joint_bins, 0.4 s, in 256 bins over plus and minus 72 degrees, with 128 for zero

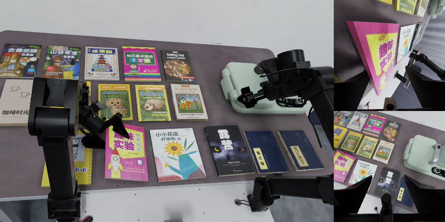R joints 8 65 79 -71 -6 -10, 257 -251 265, 52 17 -84, 33 -94 1, 87. L joints -4 104 57 -62 47 11, 224 162 60, -27 -73 -63, 2 -66 75, 86. Camera -251 201 839, 60 -23 -77, -14 -97 18

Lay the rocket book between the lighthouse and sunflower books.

131 131 140 123 140 148 255 139 130 130 118 123 141 254
